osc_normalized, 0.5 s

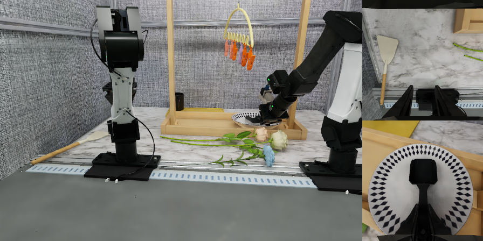R 329 -161 50, 66 24 -71, 33 -94 -1, 17. L 159 363 136, 18 0 -98, -3 -100 -1, 42. Camera -671 55 344, 95 12 -28, 12 -99 -1

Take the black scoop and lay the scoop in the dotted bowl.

[-0.004, -0.002, -0.002, 0.008, -0.006, -0.004, 1.00, -0.333, 0.685, -0.217, 0.249, -0.047, -0.129, 0.39]
